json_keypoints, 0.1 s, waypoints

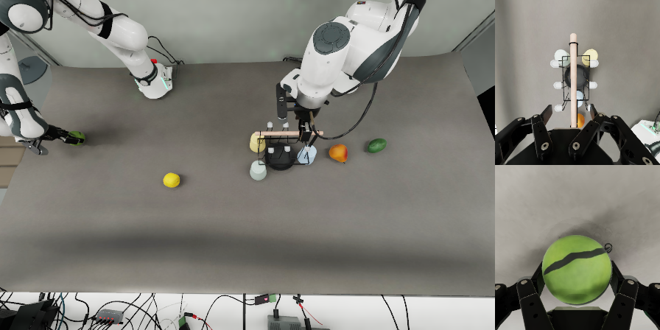R 310 -880 32, -29 16 -94, -51 -86 1, 75. L 431 194 291, 1 3 -100, -100 -1 -1, 83. Camera 797 35 936, -34 -4 -94, 0 100 -4
{"right": {"points": [344.5, -900.1, 144.8, 334.0, -839.5, 31.3, 285.2, -921.4, 32.1]}, "left": {"points": [430.3, 190.8, 411.4, 379.3, 193.4, 291.1, 482.6, 194.5, 291.8]}}

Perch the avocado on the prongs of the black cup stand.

{"right": {"points": [343.0, -897.8, 149.1, 324.9, -854.7, 35.2, 297.2, -902.1, 34.9]}, "left": {"points": [423.9, 268.7, 395.3, 367.8, 272.0, 277.5, 470.0, 282.2, 273.9]}}
